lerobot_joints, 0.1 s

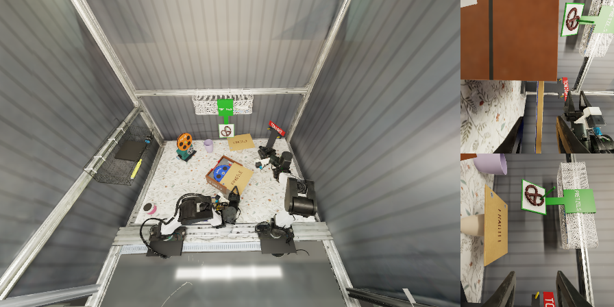R joints -12 91 41 47 -50 -92, 428 -256 234, 78 63 -2, 3 0 100, 44. L joints -80 132 51 81 -70 -90, 227 -90 92, 98 -18 0, 0 1 100, 34. Camera -135 -67 901, 63 1 -78, -2 -100 -2
{"right_j1.pos": -11.5, "right_j2.pos": 91.4, "right_j3.pos": 40.7, "right_j4.pos": 47.5, "right_j5.pos": -49.6, "right_j6.pos": -91.9, "right_grip.pos": 47, "left_j1.pos": -80.1, "left_j2.pos": 131.9, "left_j3.pos": 51.2, "left_j4.pos": 81.2, "left_j5.pos": -69.7, "left_j6.pos": -89.9, "left_grip.pos": 36}

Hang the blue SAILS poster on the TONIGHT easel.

{"right_j1.pos": -11.5, "right_j2.pos": 91.4, "right_j3.pos": 40.7, "right_j4.pos": 47.5, "right_j5.pos": -49.6, "right_j6.pos": -91.9, "right_grip.pos": 47, "left_j1.pos": -80.1, "left_j2.pos": 132.0, "left_j3.pos": 51.4, "left_j4.pos": 80.1, "left_j5.pos": -69.5, "left_j6.pos": -90.4, "left_grip.pos": 36}
